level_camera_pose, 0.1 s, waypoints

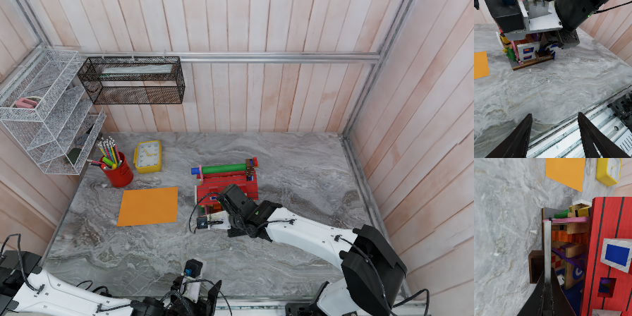R -26 755 384, -33 82 48, -9 -53 84, 6. L -79 742 190, 42 51 75, 90 -14 -41, 66. Camera 877, 0 77 64, 100 0 0
R493689346467582548491447584006 L480685297542551575590486459066

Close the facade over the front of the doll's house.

R493689346467580550492445583000 L480686297542550575590486459066
